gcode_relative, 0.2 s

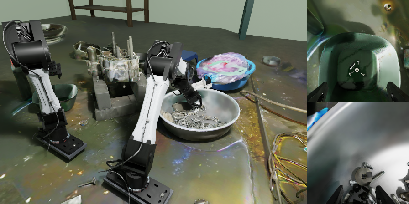R 539 -178 57, 51 -40 -77, -72 -69 -12, 48. L 172 466 176, 34 44 -83, 80 -59 1, 87. Camera -295 -432 565, 73 45 -52, 53 -85 0

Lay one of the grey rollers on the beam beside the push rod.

T1 G91 G1 X0.0 Y0.0 Z0.0 A0.0 B0.0 C0.0 S47.9
T2 G91 G1 X0.0 Y0.0 Z0.0 A0.0 B0.0 C0.0 S87.2
